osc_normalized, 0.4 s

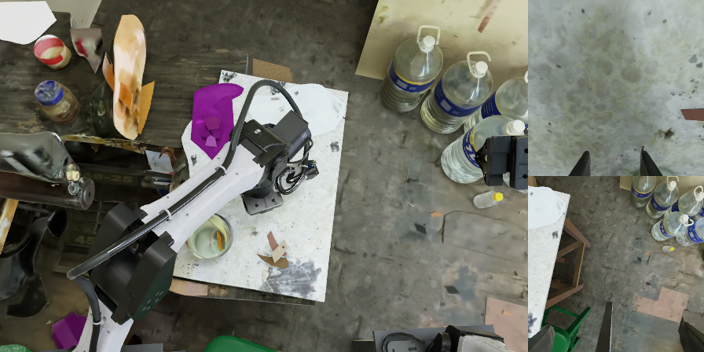R 273 -354 330, 47 -2 -88, -1 -100 1, 92. L 315 15 68, 2 6 -100, -96 -28 -3, 35. Camera 51 3 915, 34 -1 -94, -5 -100 -1

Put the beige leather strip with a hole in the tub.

[0.000, 0.000, 0.000, 0.000, 0.000, 0.000, -1.00, -0.428, -0.261, -0.101, 0.024, 0.012, 0.459, 0.25]
